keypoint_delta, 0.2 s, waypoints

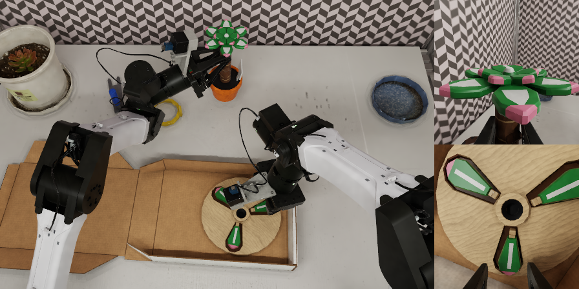R 105 806 281, -18 97 -13, -32 7 95, 40. L 10 670 561, 89 -20 41, 42 -2 -91, 26. Camera 851, 0 89 46, 100 0 0

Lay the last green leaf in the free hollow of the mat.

R499489500500498495497499503 L500500500494500513506500487
